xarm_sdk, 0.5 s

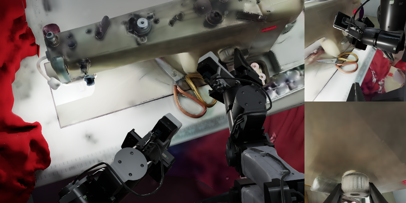R 316 -315 108, 93 -24 -27, 1 -73 68, 42. L 182 -127 163, 44 -79 -42, -87 -49 0, 0. Camera 19 -36 989, 27 -9 -96, -30 -95 0
right.set_servo_cartesian([315.7, -314.9, 107.9, 111.5, -42.9, 60.8])
right.set_gripper_position(389)
left.set_servo_cartesian([181.7, -127.3, 163.3, -179.7, -65.1, -61.0])
left.set_gripper_position(0)

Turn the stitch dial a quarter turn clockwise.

right.set_servo_cartesian([315.7, -314.9, 107.7, 125.9, -56.0, 49.9])
right.set_gripper_position(287)
left.set_servo_cartesian([181.9, -127.4, 163.4, -179.7, -65.1, -61.0])
